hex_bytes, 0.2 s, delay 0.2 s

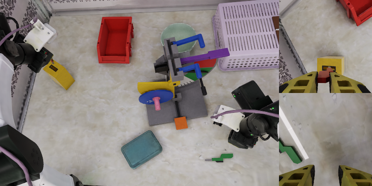R 194 791 203, -16 98 9, 47 0 88, 29. L -379 638 440, 10 83 56, 76 29 -57, 13. Camera 853, -12 91 41, 99 13 0

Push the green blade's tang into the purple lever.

8647428108428106A3AD37EB80181B7FB804806FFF
